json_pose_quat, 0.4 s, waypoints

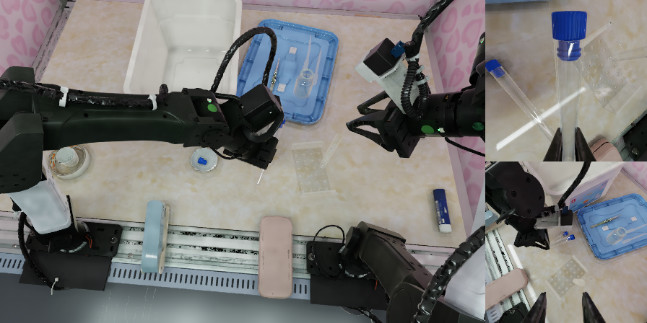R 181 -237 283, 36 60 -71, 85 -52 -1, 36. L 193 -102 84, 15 -45 -88, -43 -83 35, 13. Camera -99 -71 704, 41 3 -91, 8 -100 0
{"right": {"position": [0.181, -0.237, 0.283], "rotation": [0.188, -0.808, -0.451, -0.331], "gripper": 0.036}, "left": {"position": [0.193, -0.102, 0.084], "rotation": [0.211, 0.949, -0.197, 0.124], "gripper": 0.013}}

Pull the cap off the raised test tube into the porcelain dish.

{"left": {"position": [0.204, -0.126, 0.119], "rotation": [0.298, 0.867, -0.281, 0.282], "gripper": 0.000}}
